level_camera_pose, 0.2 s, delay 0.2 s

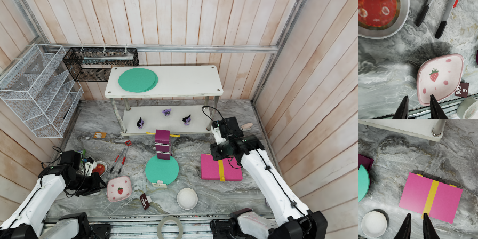R 171 691 392, -11 89 44, 97 -1 26, 17. L -327 813 279, 36 92 16, 89 -39 24, 27. Camera 882, 1 78 63, 100 -1 0
R543673348489589544597499526017 L418703320536592516589461524027

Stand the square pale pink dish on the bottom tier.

L419705316539592510587460528027
